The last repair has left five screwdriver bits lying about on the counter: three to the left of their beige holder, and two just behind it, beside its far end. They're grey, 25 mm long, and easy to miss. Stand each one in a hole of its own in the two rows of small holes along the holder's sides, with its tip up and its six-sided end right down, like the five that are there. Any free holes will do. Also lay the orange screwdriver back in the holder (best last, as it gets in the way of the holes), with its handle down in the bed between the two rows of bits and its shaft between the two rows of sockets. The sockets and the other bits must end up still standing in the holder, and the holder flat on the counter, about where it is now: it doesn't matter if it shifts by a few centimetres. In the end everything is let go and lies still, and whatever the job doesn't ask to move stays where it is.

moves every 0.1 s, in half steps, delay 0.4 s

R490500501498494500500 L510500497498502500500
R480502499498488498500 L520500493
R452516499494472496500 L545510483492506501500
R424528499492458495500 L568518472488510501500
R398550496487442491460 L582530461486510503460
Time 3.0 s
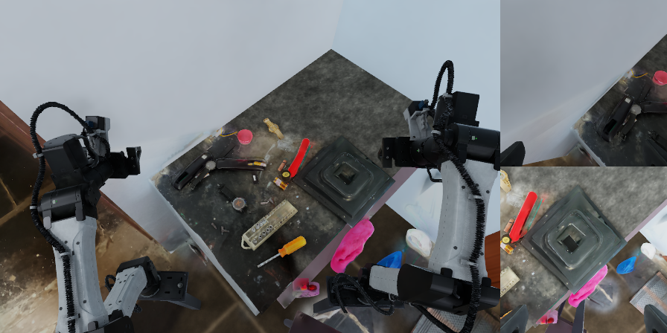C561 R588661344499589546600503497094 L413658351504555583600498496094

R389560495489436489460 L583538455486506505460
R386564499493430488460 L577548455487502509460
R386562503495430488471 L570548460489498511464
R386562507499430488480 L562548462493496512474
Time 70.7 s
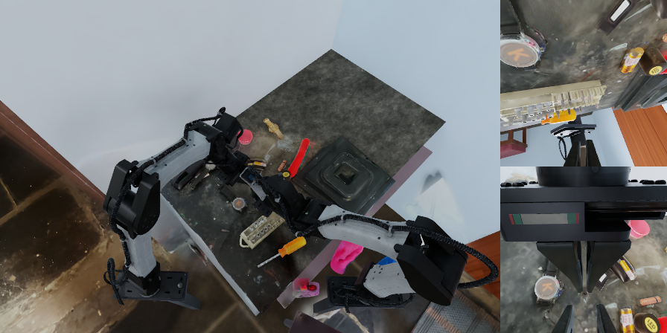C561 R497701344450558564565476572019 L494707349554582481563476574005

R489496517504498506500
R489494515504498506500
R493492512504496506500
R493490510504496506500
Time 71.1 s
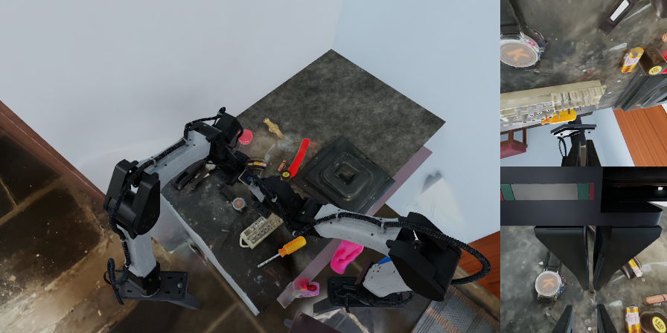C561 R497705344451561562564477573019 L494707349554582481563475574005

R495490508504496504500
R494492506
R496494504
R496494504
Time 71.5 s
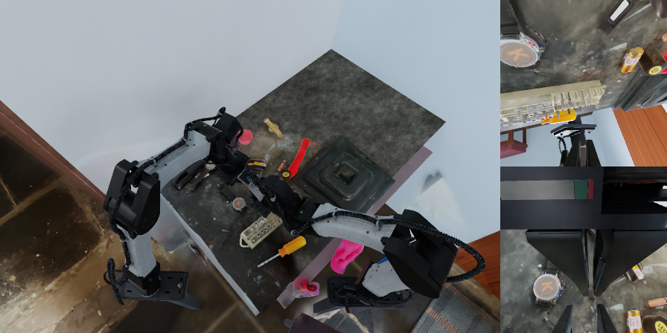C561 R496706345451560563564477573019 L494707349554582481563475574005

R498496504
hold
hold
hold
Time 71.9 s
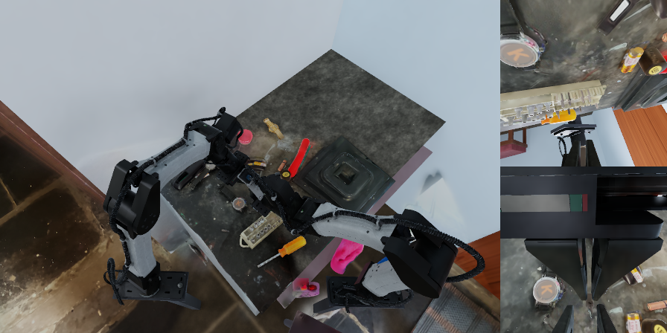C561 R496705346450559563564477573019 L494707349554582481563475574005

hold
R502500502498502500480
R502500502498502500480
R502500502498500500494
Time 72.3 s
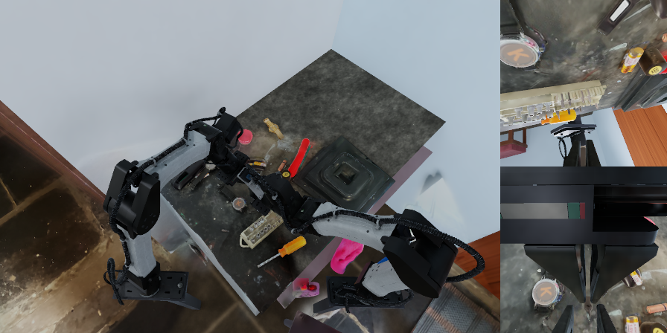C561 R496705346449559563563477574019 L494707349554582481563475574005

R502500500498500500495
R502500500498500500495 L502500502502500498514
R500500500498500500495 L502500502502500498511
L502500500502500500508
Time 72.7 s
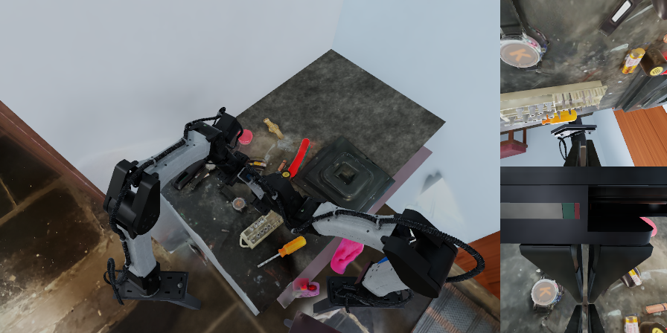C561 R496705346449559563564477574005 L494708349554582481563476574005

hold
hold
hold
hold
hold
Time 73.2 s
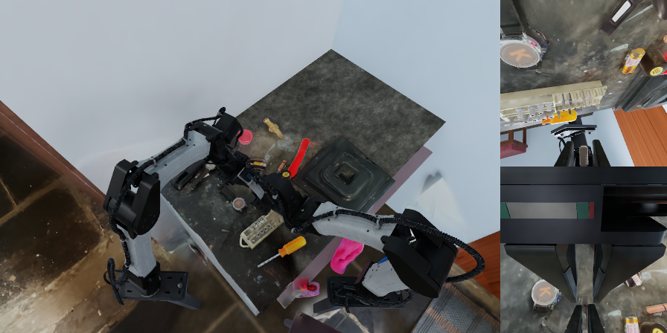C561 R496705346448559562563477574005 L494708349554582481563476574015

R502498500 L500498500
R502496498 L498498500
R504492496 L496494502
R504488494 L492492502
R504482494 L488488505
R503476492 L487484509
R509470489 L485482511506504498500
R515464485500504504495 L485478513510508497500
R541474483490508503495 L487470513522522499500
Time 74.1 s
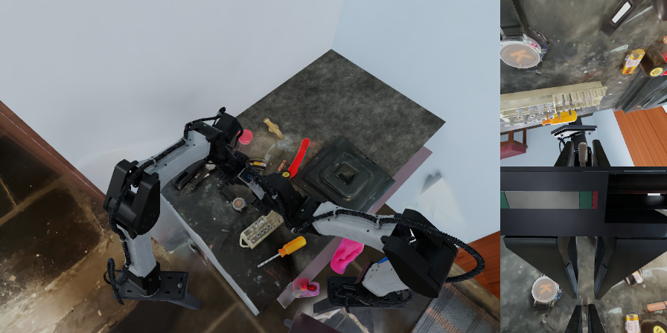C561 R496706346449560562563477574005 L494708349553582481563476574015

R565492482480512499495 L487460515534534500500
R589526484468518498495 L489452513548548501500
R603556484458520495495 L489448511556556502500
R599582478454518495495 L492442506563562506500
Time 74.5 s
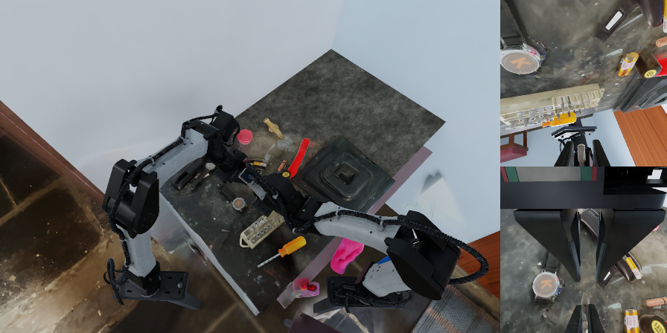C561 R498705345450562561563478574005 L493707351554582483564473572015

R590598470454516495495 L495436508568564506500
R566594466462510498495 L500434506571568508500
R546586467470506500495 L502436506571570510500
R524572470478502499495 L503438512571570512500
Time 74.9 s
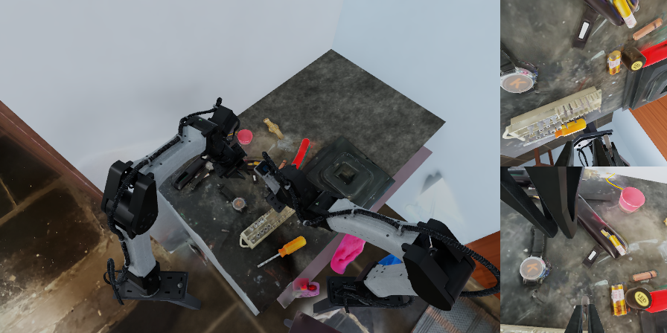C561 R510706347456569558571487569005 L491703355551585490577460550015

R513556477486500501495 L505438514571568514500
R503532484494500502495 L505436514571568516500
R501516490 L507432516573568515500
R501512492 L509430517571564516500
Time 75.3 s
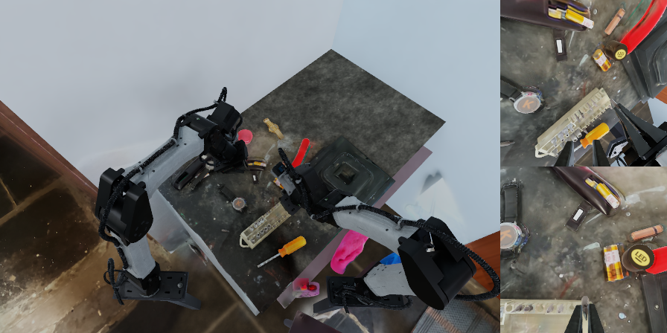C561 R520718345462579548576497565005 L492697356547588502588453510015

R501512492 L511430521571562514500
R503514492 L513432523563552512500
R503514490 L513436523557544508500
R503510492 L513444521544534505500
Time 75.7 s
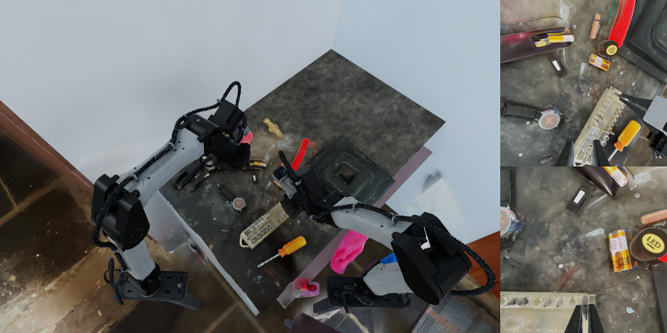C561 R521722344462581545576499565005 L492692357542590512588464469015

R500504496 L513448517536524502500
L511454515528516498500
L513454513522510495500
L513454511520506493500
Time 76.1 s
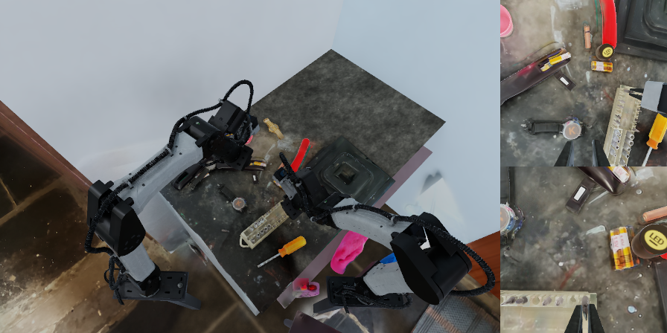C561 R521723343462581545576500565005 L492688358539589522578480441015

L513456509517504491500
L513456509517504491500
L512460507513504491500
L510474507510502493500
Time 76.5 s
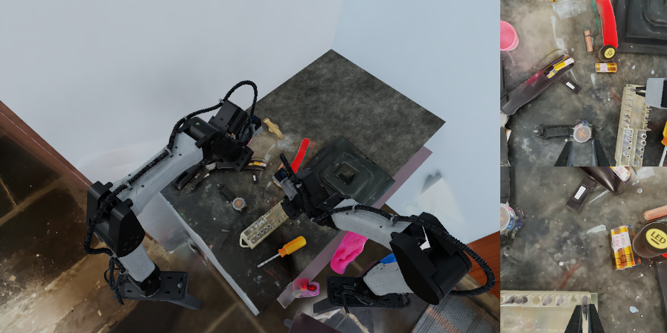C561 R521723343461580545576500565005 L492688359538589525574487435015

L506490506
hold
L500506498
L498506498
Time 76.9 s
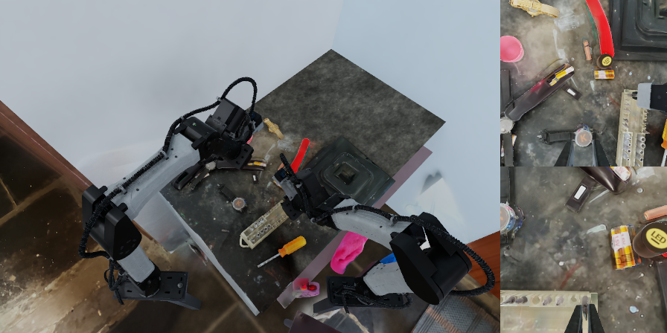C561 R521723343461580545576500565005 L493682359541586530573489432015

L498508498
L498506498
L498506498
L498506498
L498506498
L498506498
L498506498
R502504498 L498506498
R502508498 L498506498
R502508498 L498506498
R500506502 L498506498
R498502504 L498504498
R498504502
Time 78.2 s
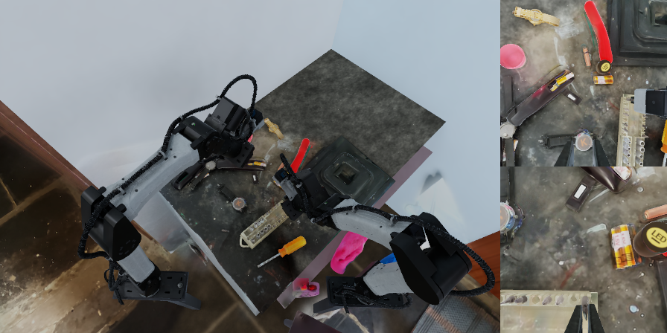C561 R522724342461581545576500565005 L494681360542585532572489432015

R498504502
R498504502
R500504500
hold
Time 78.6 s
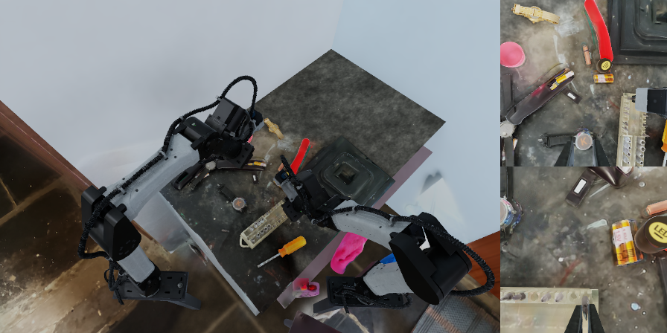C561 R522724342462581545576500565005 L494682360542585531573489432015

R502504498
R504504498
R504506496
R504504496
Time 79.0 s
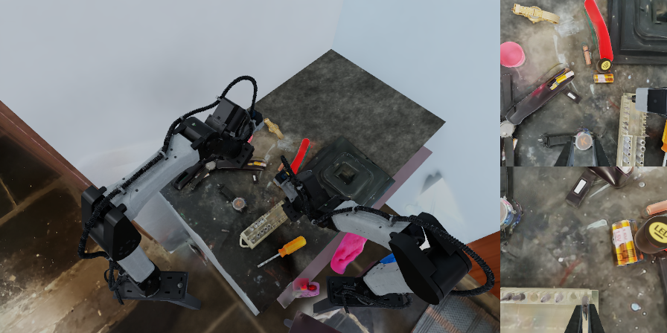C561 R522725342461580545576500565005 L494682360542585531573489432015

hold
hold
R500500500
hold
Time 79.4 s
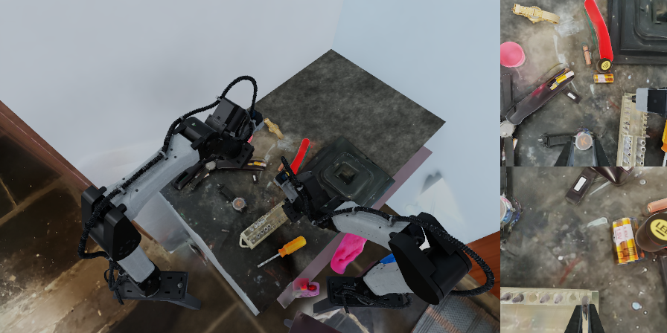C561 R522725341461581545576500565005 L494682360542585531573489432015

R498500502
R498500502
hold
hold
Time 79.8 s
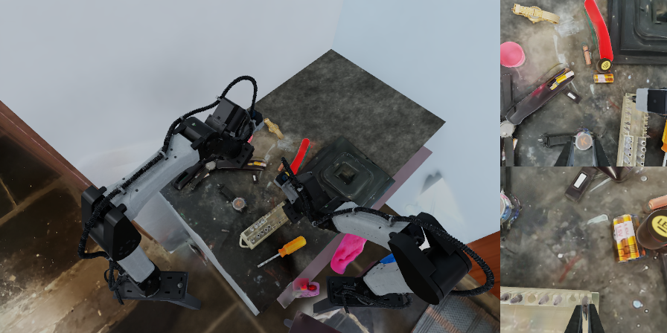C561 R522726341462581545576500565005 L494682360542585531573489432015

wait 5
R498500502498500498495
R498502502494500494495
R498502502489500491495
R498500504485500487495
R500500502481500485495
R504502500481500483495
R506504494481500481495
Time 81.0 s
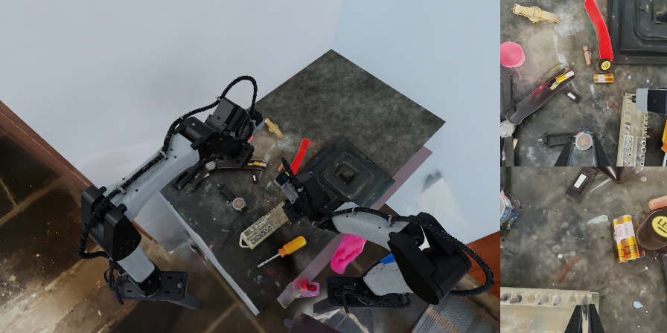C561 R522726341461581545576500565005 L494682360542585531573489432015

R507506492481500481495
R509506491485500485495
R511506491487500487495
R511506491491500489514
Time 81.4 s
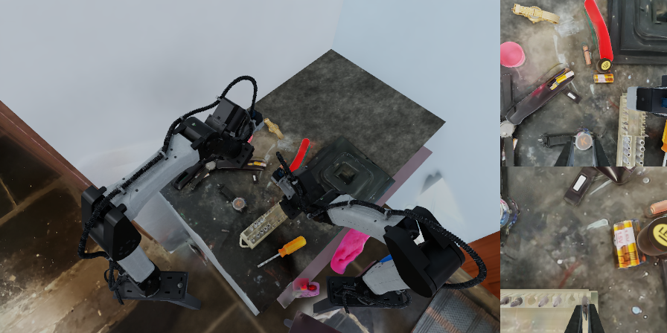C561 R521725343465584540576501565005 L494682360542585531573489432015

R510504493491500491506
R510504493493500490500
R508504496494502492500
R508504496496502494500
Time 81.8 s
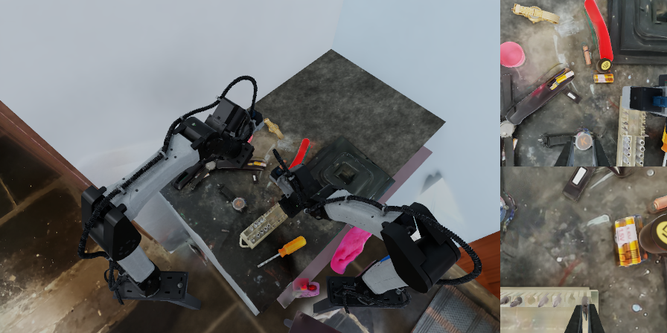C561 R521725343467587537576501565006 L494682360542585531573489432015

R506504496
R504502498
hold
hold
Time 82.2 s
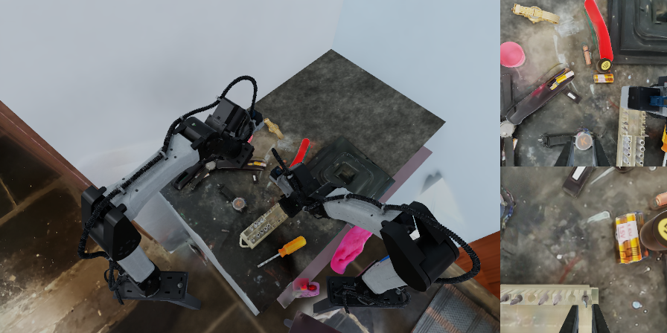C561 R522726342469589534576501565011 L494682360542585531573489432015

R500494502
R500490502
R500484500
R500476500
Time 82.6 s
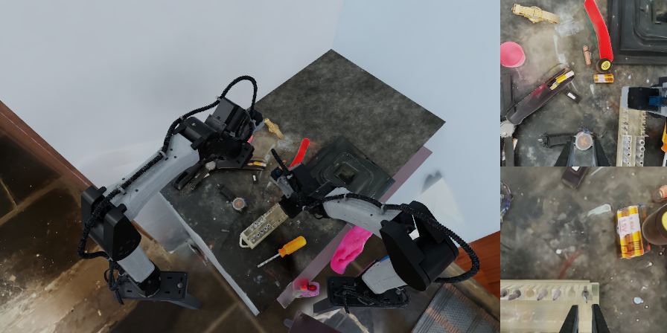C561 R522726341470590533576501565011 L494682360542585531573489432015

R500468500
R500460498
R500454494504498502500
R499450492504496502500
R494448470504480502489
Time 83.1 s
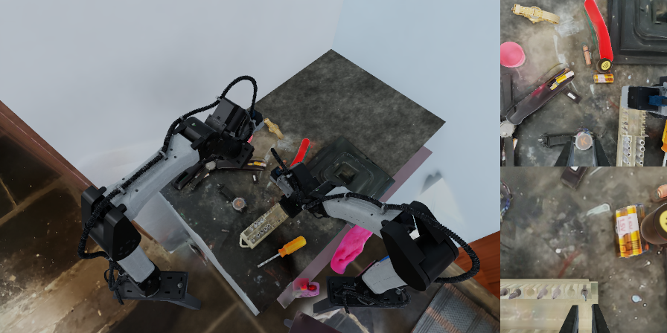C561 R522725341471590532576501565011 L494682360542585531573489432015

R489448449502466500489
R481462423500448498500
R474474407498436498500
R472496404496434500500
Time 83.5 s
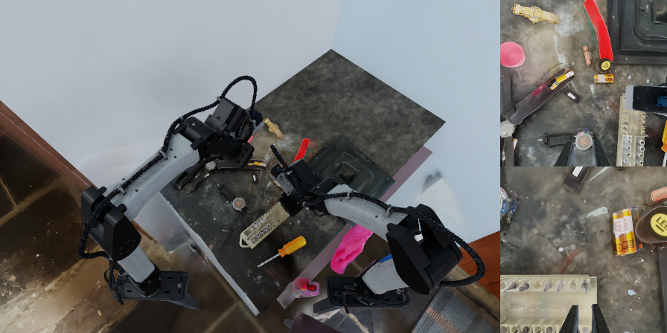C561 R523721341472591532576501565006 L494682360542585531573489432015

R474512401494434500500
R483530413494444500500
R491544422492454501500
R497538446494468502500
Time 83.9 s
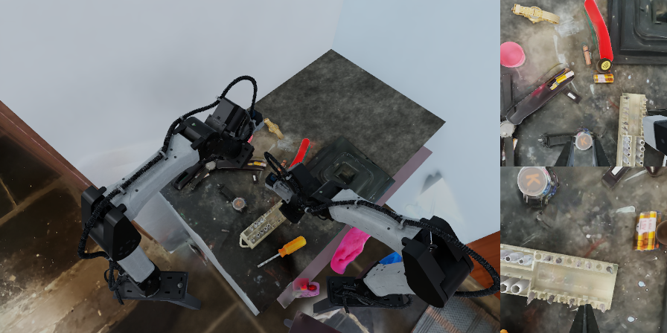C561 R520716333468591526560498580000 L494682360542585531573489432015

R494528464496478506500
R489516481501486510500
R487510485501490510500
R487508487499492510500
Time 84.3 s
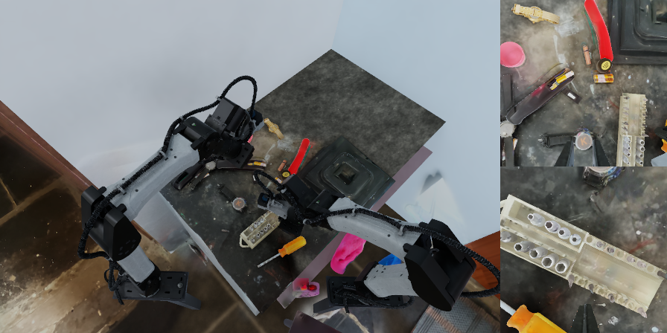C561 R518721322466593516539498592000 L494682360542585531573489432015

R489506487499492510500
R489506487499494510500
R491506487499494508500
R493502488499494508500
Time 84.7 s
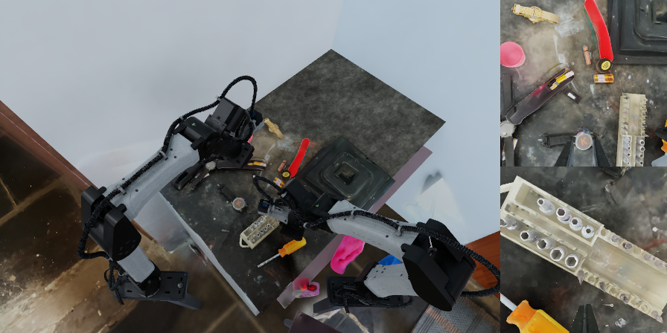C561 R518723320466593514534498594000 L494682360542585531573489432015

R492496495500496506500
R494494498
R496494500
R500496500
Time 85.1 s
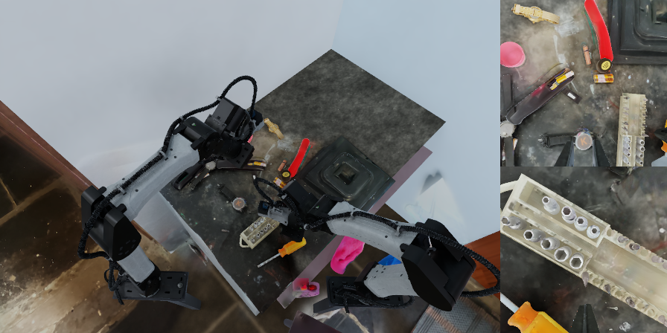C561 R518724319465593513533500594000 L494682360542585531573489432015

hold
hold
hold
hold
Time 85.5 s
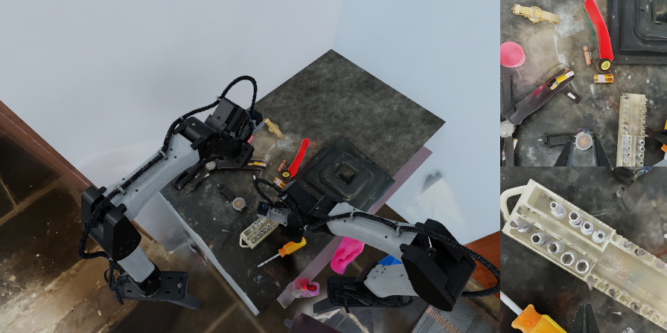C561 R517724319462592512531500595000 L494682360542585531573489432015

R500504500
R500506500
R498508502
R496512504
R494512506
R494514504
R494516504
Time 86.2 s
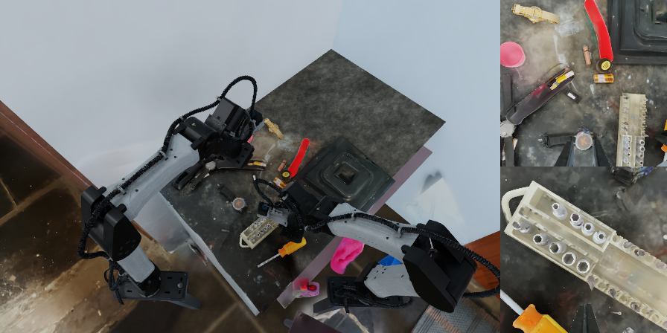C561 R517723318462592512531500595000 L494682360542585531573489432015

R496518504498502498500
R496518504
R494516506500502498500
R494516504
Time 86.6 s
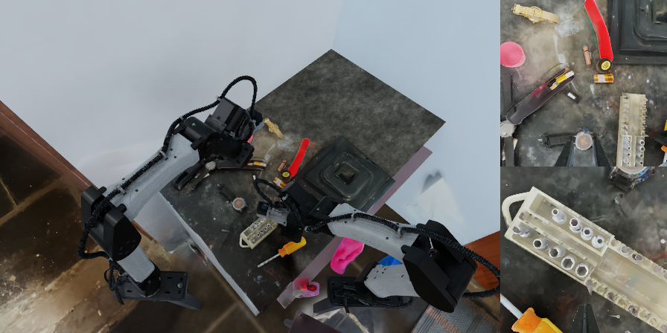C561 R516723319460591513531499595000 L494682360542585531573489432015

R496516504
R496518504498502498500
R496516506
R498516506
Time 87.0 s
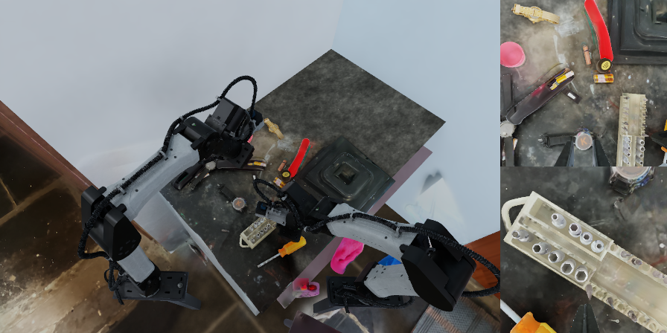C561 R515723319459590514530499595000 L494682360542585531573489432015

R500516504
R500516502
R500516502
R502516502
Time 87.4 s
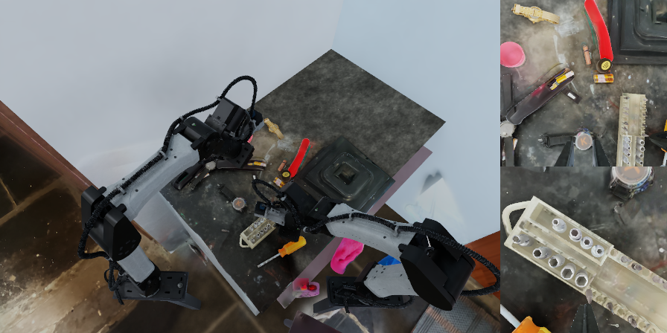C561 R514723320459590515530498595000 L494682360542585531573489432015

R502514502
R502506502
hold
hold
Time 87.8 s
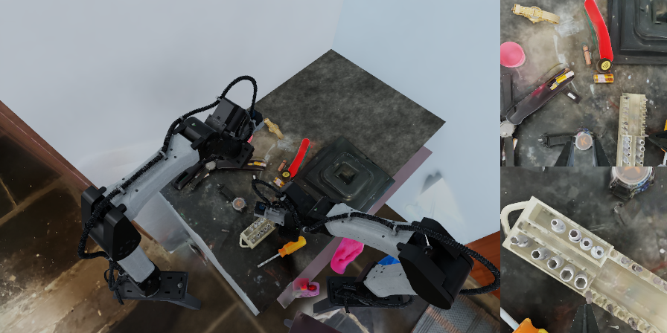C561 R514724320459590514530499595000 L494682360542585531573489432015

hold
R500498502 L504494504504502502500
R500494502 L508486505508506505500
R500488502 L523492513521514511500
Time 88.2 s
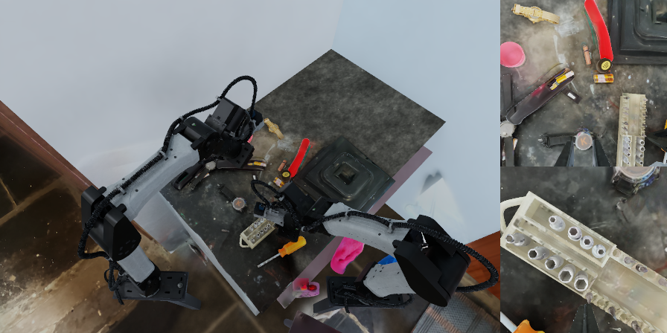C561 R514725320460591513530499595000 L494682360542585531573489432015

R500482502 L537500520535522516500
R500472502502500500526 L546512525539524520504
R500464502502500500526 L546520535543524519500
R492456502502500500517 L534526536535518516500
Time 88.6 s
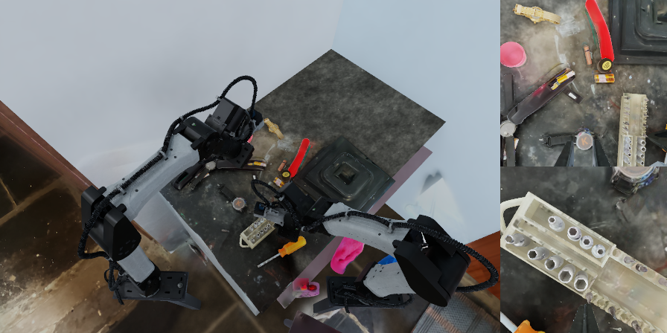C561 R514725320460591513531500595000 L494682360541585532572491432015

R484450503 L526530534527512512500
R452444501502498500500 L522524531519508509500
R426444499500496498500 L520520525512506505500
R394456499500494496500 L519520519508504503500
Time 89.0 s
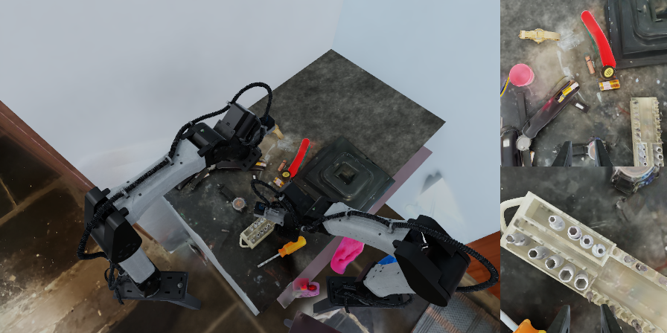C561 R514725320460591513531500595025 L499681360539583541564507424018

R384474499498496492500 L517524515504504504500
R382498497495496488500 L517524513
R380508500497498488500 L517526513
R394530503499498490500 L515524511
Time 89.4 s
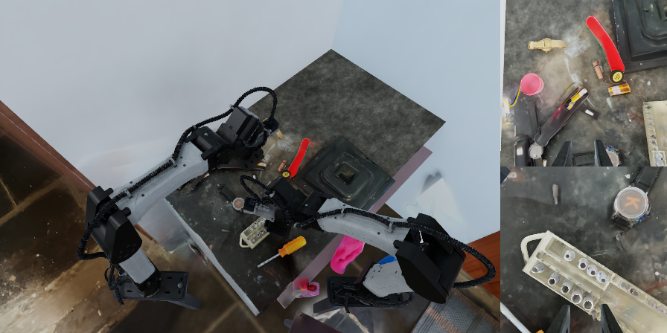C561 R503717321457589513528500596025 L500681362538580546561515422018

R410548502499500490500 L508518507
R442560502501502492500 L504508504
R458558507
R473538510506502502500
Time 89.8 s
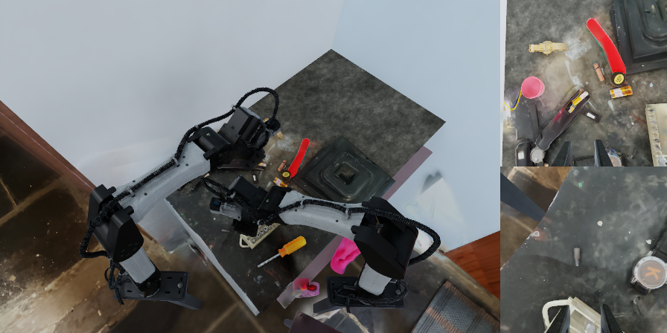C561 R481718321458590509523501597025 L501683364538580547560517422018

R477520513508502505500
R483508511508500503500
R491504509506500502500
R496506504
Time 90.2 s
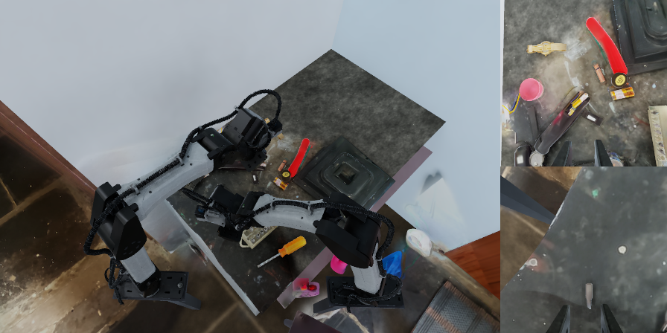C561 R473729319463593506522503597025 L502685364537580547560518422018

R498506504
R500506504
R500506502
R500506502
